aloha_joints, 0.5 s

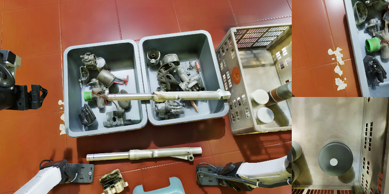R joints -43 107 118 -89 -12 -50, 297 -542 241, 30 0 -95, 14 -99 4, 68. L joints 12 72 91 -83 6 13, 256 347 281, 45 -1 -90, -4 -100 -1, 91. Camera 102 -10 784, 27 2 -96, 2 -100 -1
[0.206, 1.261, 1.583, -1.446, 0.106, 0.230, 0.99, -0.756, 1.861, 2.059, -1.551, -0.201, -0.873, 0.74]

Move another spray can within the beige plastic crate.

[0.221, 1.289, 1.645, -1.438, 0.117, 0.206, 0.99, -0.761, 1.897, 2.125, -1.586, -0.185, -0.891, 0.76]
